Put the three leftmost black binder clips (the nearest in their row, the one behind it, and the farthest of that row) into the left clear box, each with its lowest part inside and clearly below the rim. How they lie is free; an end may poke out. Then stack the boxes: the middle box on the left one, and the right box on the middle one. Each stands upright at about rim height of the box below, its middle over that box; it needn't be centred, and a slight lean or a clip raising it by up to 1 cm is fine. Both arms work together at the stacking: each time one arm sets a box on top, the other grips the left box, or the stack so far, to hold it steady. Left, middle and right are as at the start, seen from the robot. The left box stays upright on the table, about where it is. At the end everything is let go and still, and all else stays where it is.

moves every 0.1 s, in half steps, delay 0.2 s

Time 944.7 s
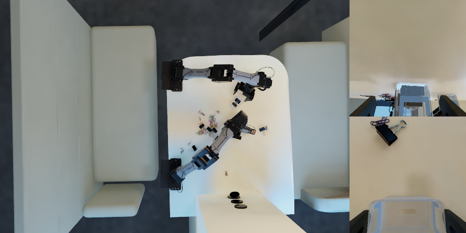C589 R611997234554582483471499404092 L606998283471583453586501449080

R502496502
R502496502
R502496502
R502496502
R502496502
R502496502
R502494502
R502496502
R502496502
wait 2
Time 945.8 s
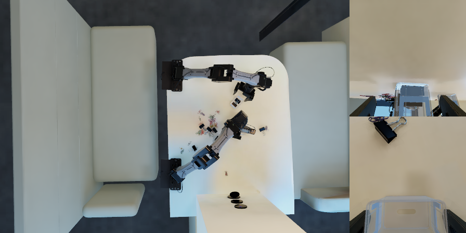C589 R611998234553583483471498404092 L606998283471583453586501449080

hold
hold
R500498500500500500471 L500500500500500500463
R500500500500500500471 L500500500500500500463
R500500500500500500487 L500500500500500500483
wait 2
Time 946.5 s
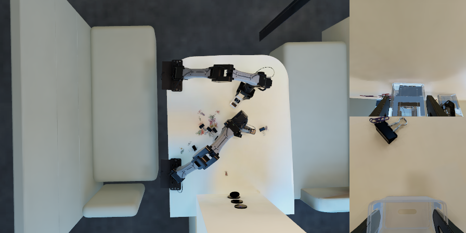C589 R611998234554583483471499404068 L606998283471583453586501449047

hold
R511450511506500494506 L500502500500500500507
R525400522513500489500
R510386537511478489500
R487392543507456492500
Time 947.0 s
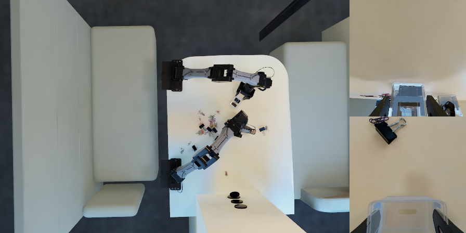C589 R611997234553583482471498404068 L606998283471583453586501449047

R464408556500426496500
R453416571498406496500
R438432582494392498500
R430446588490384497500
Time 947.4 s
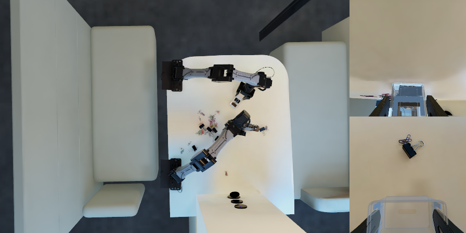C589 R613983241559581497489504401068 L606998283471583453586501449047

R434434594492382493500
R439416600497380488500
R441442602499384492500
R443466602500386494500
